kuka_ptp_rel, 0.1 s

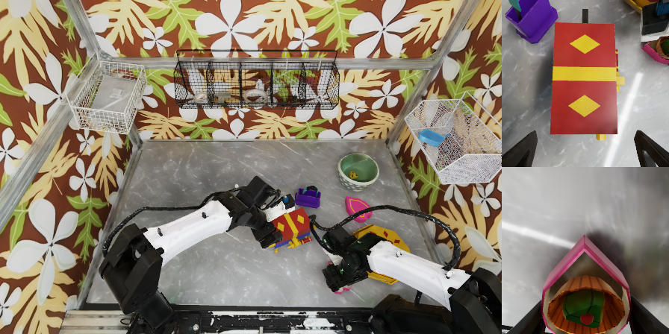R joints 32 70 30 -50 0 12, 128 -217 16, -1 -1 -100, 35 -94 0, 71. L joints -45 93 68 -35 14 19, 253 -5 131, 18 -51 -84, -93 -37 3, 92. Camera -117 59 888, 63 0 -78, 0 -100 0

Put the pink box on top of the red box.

R: GRIP(64.3)
L: PTP_REL {A1 0.08, A2 0.10, A3 0.05, A4 0.02, A5 0.04, A6 0.05}
L: GRIP(92.2)
